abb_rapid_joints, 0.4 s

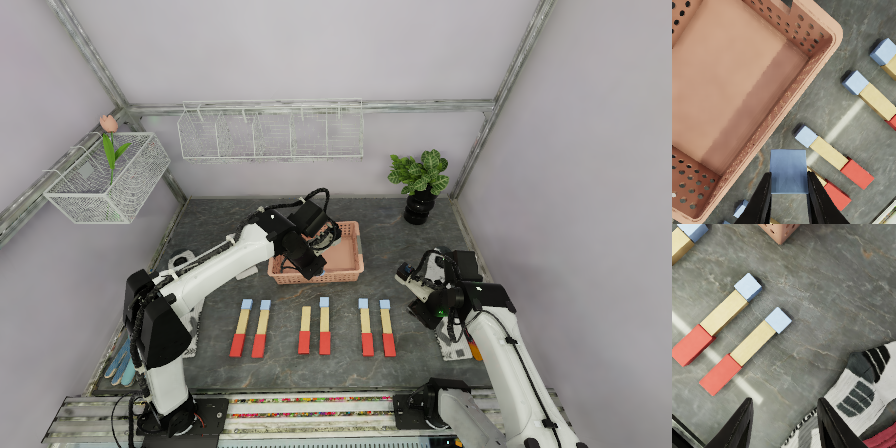R joints -5 59 48 -60 -18 -47, 217 -272 130, 33 28 -90, 69 -72 3, 48. L joints -43 112 104 -64 5 7, 316 -12 155, 16 -27 -95, -78 -63 4, 26. Camera -50 -63 790, 64 -1 -77, -2 -100 0
T_ROB_R: MoveAbsJ [-5.1,58.9,47.6,-59.5,-18.0,-46.8], vmax, fine, tool0;
T_ROB_R: g_MoveTo 47.7;
T_ROB_L: MoveAbsJ [-43.4,111.8,104.2,-64.0,4.6,6.8], vmax, fine, tool0;
T_ROB_L: g_MoveTo 25.8;

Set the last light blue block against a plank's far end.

T_ROB_R: MoveAbsJ [-5.3,59.3,48.2,-60.3,-20.2,-47.3], vmax, fine, tool0;
T_ROB_R: g_MoveTo 47.5;
T_ROB_L: MoveAbsJ [-48.2,100.5,89.1,-54.5,-13.2,-16.9], vmax, fine, tool0;
T_ROB_L: g_MoveTo 0.0;
